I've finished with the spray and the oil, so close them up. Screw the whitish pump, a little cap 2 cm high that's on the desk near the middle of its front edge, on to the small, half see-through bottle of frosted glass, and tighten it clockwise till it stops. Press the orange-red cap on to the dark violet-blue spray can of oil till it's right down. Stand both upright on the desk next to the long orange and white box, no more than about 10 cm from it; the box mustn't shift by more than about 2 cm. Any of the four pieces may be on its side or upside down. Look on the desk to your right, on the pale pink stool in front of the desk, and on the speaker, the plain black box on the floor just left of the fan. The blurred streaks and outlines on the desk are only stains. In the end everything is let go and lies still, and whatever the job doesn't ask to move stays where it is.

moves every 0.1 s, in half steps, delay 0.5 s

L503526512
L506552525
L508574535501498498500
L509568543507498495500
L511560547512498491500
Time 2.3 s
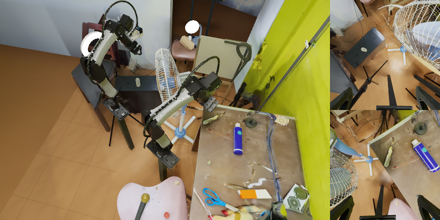C558 R558703391534588532569500428093 L459703491531589533572501431093

L511554547516498490500
L513554546517498491495
L513554546517498491495
L511554547516498492500
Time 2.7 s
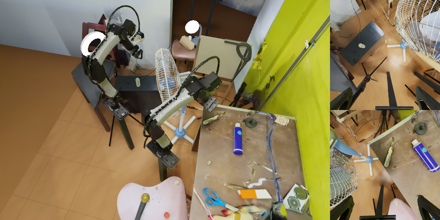C558 R558703391534588532569500428093 L459717493527592527573499431093

L507556549516496492500
L506560548517496495500
L504566549515494497500
L505570552514494498500
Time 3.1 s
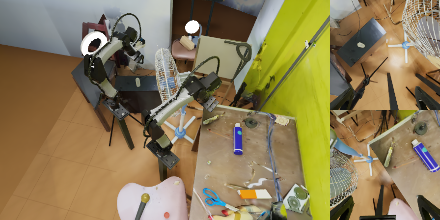C558 R558703391534588532569500428093 L459731497526592528574499433089

L505572555514492498500
L504570557514490498500
L504570557517488498500
L503568558517484498495
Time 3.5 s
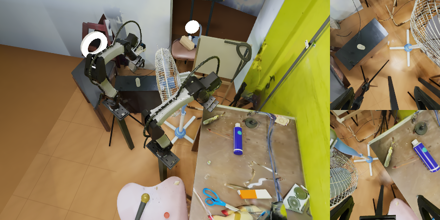C558 R558703391534588532569500428093 L459743500526591531575501434089

L503568558517482498495
L503568561518478496500
L501568560518478496500
L499570556518476496500
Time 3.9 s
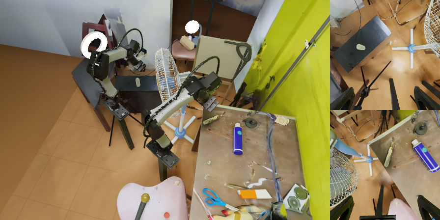C558 R558703391534588532569500428093 L459757504524591533577503436089

L499568556519476495500
L496570553521474493500
L496568553522472495500
L494568553523470493495
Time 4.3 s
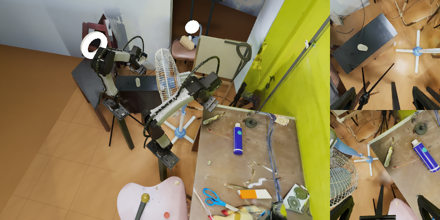C558 R558703391534588532569500428093 L459771509519591537581506442084

L494566553525468494495
L494566553526466493500
L492564555529464492500
L491564557532462492500
